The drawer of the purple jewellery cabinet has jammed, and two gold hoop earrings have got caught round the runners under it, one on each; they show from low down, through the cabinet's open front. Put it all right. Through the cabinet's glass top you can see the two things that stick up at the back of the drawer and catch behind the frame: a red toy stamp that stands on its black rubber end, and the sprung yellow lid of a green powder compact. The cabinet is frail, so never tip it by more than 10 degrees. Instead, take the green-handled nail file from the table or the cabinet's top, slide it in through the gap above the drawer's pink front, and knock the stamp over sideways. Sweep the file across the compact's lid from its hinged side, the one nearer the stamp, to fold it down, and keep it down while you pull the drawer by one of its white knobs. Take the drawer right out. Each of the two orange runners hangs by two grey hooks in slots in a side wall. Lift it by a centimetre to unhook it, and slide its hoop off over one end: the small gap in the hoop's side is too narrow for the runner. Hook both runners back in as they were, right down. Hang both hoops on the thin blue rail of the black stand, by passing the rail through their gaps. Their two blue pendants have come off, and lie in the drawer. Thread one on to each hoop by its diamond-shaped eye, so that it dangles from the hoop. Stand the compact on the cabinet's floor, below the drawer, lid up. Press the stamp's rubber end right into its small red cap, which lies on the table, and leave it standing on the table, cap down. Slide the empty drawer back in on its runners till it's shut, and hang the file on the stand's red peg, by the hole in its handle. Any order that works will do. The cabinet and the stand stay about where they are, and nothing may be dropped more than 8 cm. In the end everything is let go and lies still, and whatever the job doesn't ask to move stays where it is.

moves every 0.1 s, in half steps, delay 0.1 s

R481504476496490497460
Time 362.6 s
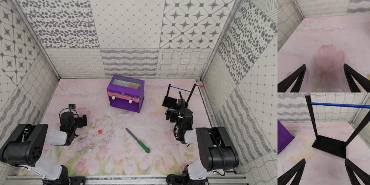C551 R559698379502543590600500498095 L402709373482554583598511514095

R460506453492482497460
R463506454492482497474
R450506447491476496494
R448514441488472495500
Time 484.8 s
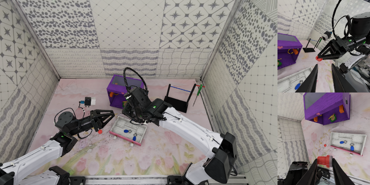C551 R486659350455576547576560476036 L471651343592494540531447421035

R483436493506492526500 L499484512
R483434493509492527500 L499484512
R483440493507492523500 L499484512
R481448494506494521500 L499484512
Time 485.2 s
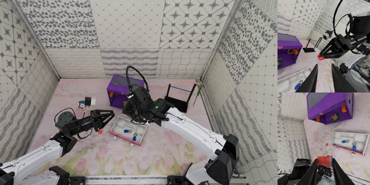C551 R485656349451574547574564477036 L471651343592494540531447421035

R482454496507494519500 L500488509
R483456497506494517500 L501494506
R485456497506496517500
R485456497506496517500
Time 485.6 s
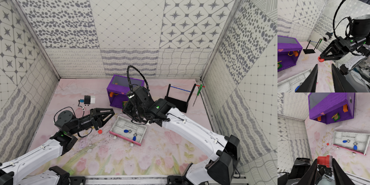C551 R485655349450573547573565478036 L471649344591493540531448420035

R485456497506496517500
R486456498506496517500
R486456498506496517500
R485456497506496517500
R485456497506496517500 L500504500
R485456497506496517500
R486456498506496517500
R500500500500500500500 L500500500
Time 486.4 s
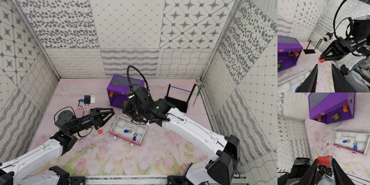C551 R485655349450573547573565478036 L471649344591493541532448421035

R500500500
hold
hold
R496496502
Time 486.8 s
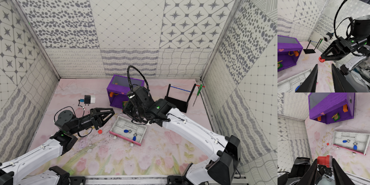C551 R485655349450573547573565478036 L471649344591493541532448421035

R496496502
R496496502
R496494502
R496494502
R497494504
R497494504
R496494502
R495494503
R495494503
R495494503
R495494503
R495494503
R497494504
R497492504
